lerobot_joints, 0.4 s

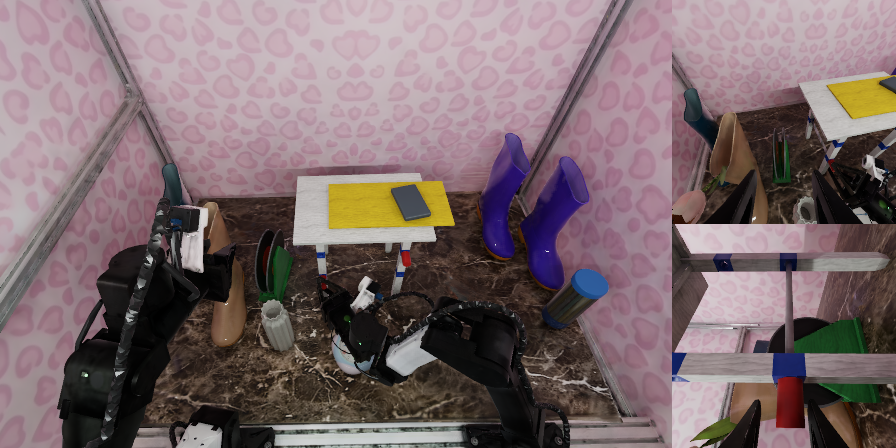R joints 63 120 48 75 32 89, 309 100 144, 86 52 2, 1 2 -100, 35. L joints -11 44 77 -53 0 0, 229 255 417, 92 -19 -34, -21 -98 0, 43. Camera -119 55 892, 64 1 -77, -1 -100 -2
{"right_j1.pos": 62.8, "right_j2.pos": 120.4, "right_j3.pos": 47.9, "right_j4.pos": 74.8, "right_j5.pos": 31.5, "right_j6.pos": 88.9, "right_grip.pos": 38, "left_j1.pos": -11.2, "left_j2.pos": 44.3, "left_j3.pos": 77.4, "left_j4.pos": -52.6, "left_j5.pos": 0.2, "left_j6.pos": 0.4, "left_grip.pos": 47}

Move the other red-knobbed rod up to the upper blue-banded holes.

{"right_j1.pos": 62.0, "right_j2.pos": 120.6, "right_j3.pos": 48.2, "right_j4.pos": 73.5, "right_j5.pos": 31.3, "right_j6.pos": 88.9, "right_grip.pos": 28, "left_j1.pos": -11.2, "left_j2.pos": 44.3, "left_j3.pos": 77.4, "left_j4.pos": -52.6, "left_j5.pos": 0.2, "left_j6.pos": 0.4, "left_grip.pos": 47}
